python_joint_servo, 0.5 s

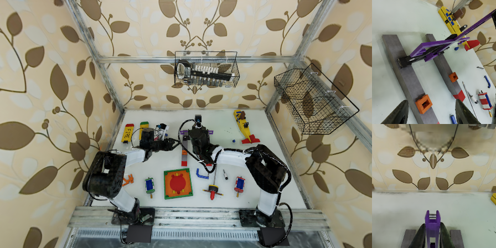R joints 49 108 65 29 49 10, 421 -8 214, 99 0 -16, 0 -100 0, 15. L joints -10 92 39 17 42 -20, 359 117 124, 45 -78 -43, -45 -62 65, 54. Camera -124 31 871, 64 3 -77, 2 -100 -2
right.servo_j([0.863, 1.884, 1.129, 0.512, 0.858, 0.169])
right.gripper.move(0.015)
left.servo_j([-0.182, 1.601, 0.680, 0.296, 0.740, -0.348])
left.gripper.move(0.054)

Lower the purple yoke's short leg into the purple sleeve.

right.servo_j([0.862, 1.899, 1.139, 0.510, 0.856, 0.168])
right.gripper.move(0.000)
